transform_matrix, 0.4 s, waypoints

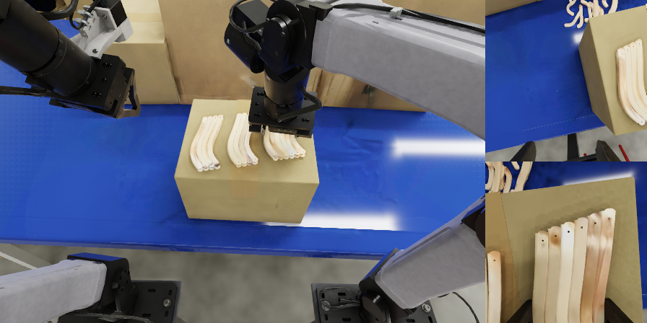R 270 -61 185, 32 -7 -94, -16 -99 2, 57. L 225 196 284, 42 -11 -90, -25 -97 0, 52. Camera -79 1 556, 59 2 -80, 2 -100 -1
right matrix: 0.933 -0.158 0.323 0.270 -0.142 -0.987 -0.074 -0.061 0.331 0.023 -0.943 0.185; gripper: 0.057
left matrix: 0.871 -0.254 0.420 0.225 -0.227 -0.967 -0.114 0.196 0.435 0.004 -0.900 0.284; gripper: 0.052

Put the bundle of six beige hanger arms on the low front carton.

right matrix: 0.929 -0.172 0.327 0.274 -0.160 -0.985 -0.065 -0.064 0.334 0.008 -0.943 0.184; gripper: 0.052
left matrix: 0.872 -0.254 0.419 0.225 -0.227 -0.967 -0.113 0.196 0.434 0.004 -0.901 0.284
